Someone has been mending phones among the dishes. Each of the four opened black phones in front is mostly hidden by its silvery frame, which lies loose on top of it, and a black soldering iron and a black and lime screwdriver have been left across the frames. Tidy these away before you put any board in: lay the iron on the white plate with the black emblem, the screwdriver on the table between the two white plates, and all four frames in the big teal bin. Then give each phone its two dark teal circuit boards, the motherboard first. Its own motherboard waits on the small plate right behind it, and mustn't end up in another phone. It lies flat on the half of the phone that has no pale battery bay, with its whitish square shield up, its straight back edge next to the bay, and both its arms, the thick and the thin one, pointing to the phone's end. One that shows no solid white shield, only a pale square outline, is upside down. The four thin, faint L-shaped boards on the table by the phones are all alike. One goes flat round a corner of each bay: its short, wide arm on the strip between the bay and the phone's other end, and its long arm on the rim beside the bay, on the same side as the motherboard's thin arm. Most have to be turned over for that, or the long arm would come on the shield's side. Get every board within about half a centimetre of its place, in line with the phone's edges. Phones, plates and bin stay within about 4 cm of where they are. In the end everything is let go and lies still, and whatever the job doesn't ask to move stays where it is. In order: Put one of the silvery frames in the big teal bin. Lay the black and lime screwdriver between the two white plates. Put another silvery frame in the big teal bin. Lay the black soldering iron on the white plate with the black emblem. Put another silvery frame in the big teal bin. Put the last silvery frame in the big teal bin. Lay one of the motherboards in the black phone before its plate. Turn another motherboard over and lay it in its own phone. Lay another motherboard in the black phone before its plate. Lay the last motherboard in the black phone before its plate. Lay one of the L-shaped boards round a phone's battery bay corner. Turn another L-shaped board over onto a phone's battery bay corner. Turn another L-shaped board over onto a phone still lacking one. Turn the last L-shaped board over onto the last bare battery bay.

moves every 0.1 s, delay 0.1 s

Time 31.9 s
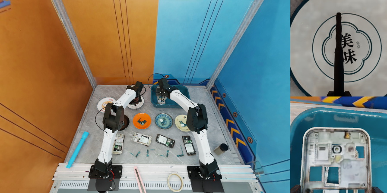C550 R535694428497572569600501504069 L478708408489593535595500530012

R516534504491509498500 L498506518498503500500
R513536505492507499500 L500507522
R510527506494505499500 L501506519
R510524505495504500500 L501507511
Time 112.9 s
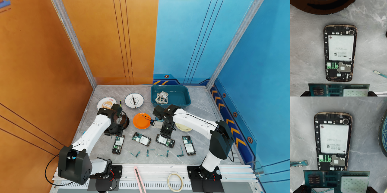C550 R535698333504600496538502593058 L454695328500600498599499488058

R499484500503501504500 L499493494
R499484500503501504500 L499493495
R499484500503501504500 L499493495
R499486500502501504500 L499494496
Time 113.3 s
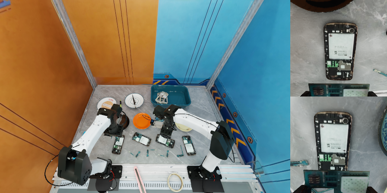C550 R536697332503600497538502592058 L453694327500600497599499488058

R498490500 L500495498
R498495501 L500497500
R497497502 L501498502
R497498503 L501498503
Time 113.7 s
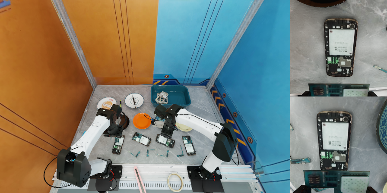C550 R536694332501600498539501592058 L453693326500600497599499488058

R498499502 L501498503
L501498503
L501499502
hold
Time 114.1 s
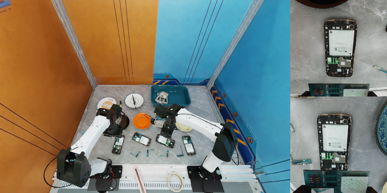C550 R535694332500600499539501592058 L453693326500600497599499488058

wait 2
R505509498 L500508496501501500500
R509517494 L499516492
R516529489 L499529485
R519535487 L498537481
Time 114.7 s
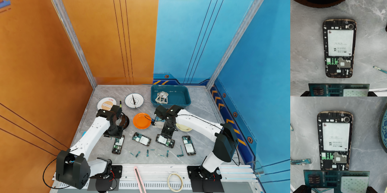C550 R537697331501600497539502592058 L453695324501600498599499487058

R517535490 L499539483
R510525496503500502500 L500529491
R504522501503500503500 L501526497
R501521503503500503500 L501525500
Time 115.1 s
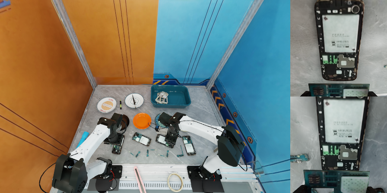C550 R543707326503600496540503592058 L453705318500600496599500486058

R503523502503500502500 L500526499
R503521501 L500523499501500500500
R502518502 L500519500
R502515502 L500517499
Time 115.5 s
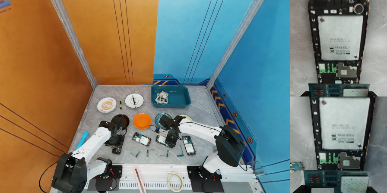C550 R544713325501600497540502592058 L453711317500600498599499486058

R502513502 L499516498
R503513501 L499515497
R504513500 L499515497
R505515499 L499516497
